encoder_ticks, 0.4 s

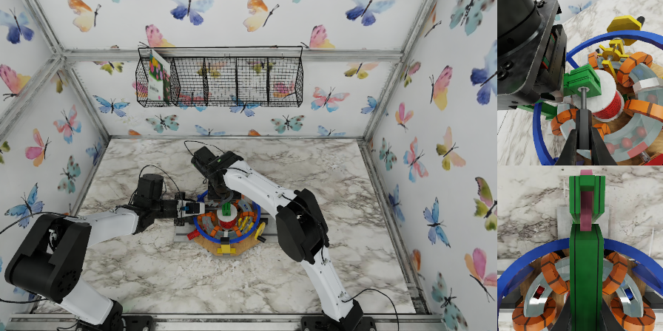R joints 45 129 118 -67 13 43, 369 12 114, 31 -1 -95, 0 -100 1, 22. L joints -17 93 41 11 49 66, 320 82 118, 27 -86 -44, -87 -2 -49, 15. Camera -122 -60 883, 63 0 -78, 0 -100 0
2558,3521,3385,1291,2200,2539,22,1859,3108,2519,2174,2605,2795,15

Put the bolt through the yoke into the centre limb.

2558,3521,3386,1291,2200,2539,19,1852,3109,2523,2177,2598,2790,0
